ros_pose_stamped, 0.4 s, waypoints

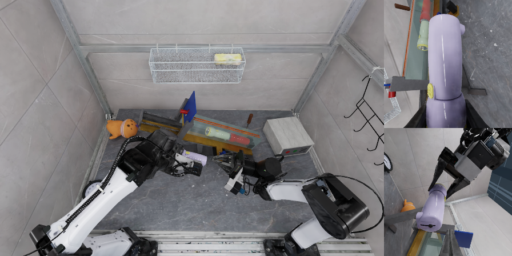R 248 -13 277, 14 96 24, 9 -26 96, 0. L 265 117 283, 59 -34 -73, -68 28 -68, 44. Camera -114 72 896, 63 0 -77, -1 -100 0
right_pose: {position: {x: 0.2483, y: -0.0132, z: 0.2767}, orientation: {x: 0.085, y: 0.609, z: 0.789, w: 0.008}}
right_gripper: {position: 0.0000}
left_pose: {position: {x: 0.2650, y: 0.1166, z: 0.2829}, orientation: {x: -0.503, y: 0.783, z: -0.325, w: 0.168}}
left_gripper: {position: 0.0439}

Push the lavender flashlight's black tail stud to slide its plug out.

right_pose: {position: {x: 0.2498, y: -0.0138, z: 0.2732}, orientation: {x: 0.095, y: 0.612, z: 0.785, w: 0.000}}
left_pose: {position: {x: 0.2648, y: 0.1174, z: 0.2850}, orientation: {x: -0.503, y: 0.782, z: -0.328, w: 0.169}}
left_gripper: {position: 0.0000}
